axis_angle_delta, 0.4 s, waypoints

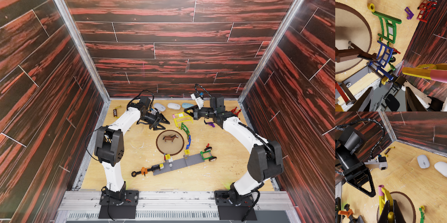R 404 -59 266, 39 85 -37, 74 -52 -42, 7. L 356 64 184, -6 -82 -56, 28 -56 78, 44. Camera -114 51 911, 62 0 -78, 0 -100 0

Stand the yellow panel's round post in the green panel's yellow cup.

right position: 0.0 0.0 -0.1; rotation: -0.21 -0.12 0.97 0.7; gripper: 0.0
left position: 1.6 -1.9 3.1; rotation: -0.12 -0.95 -0.29 48.5; gripper: 4.3
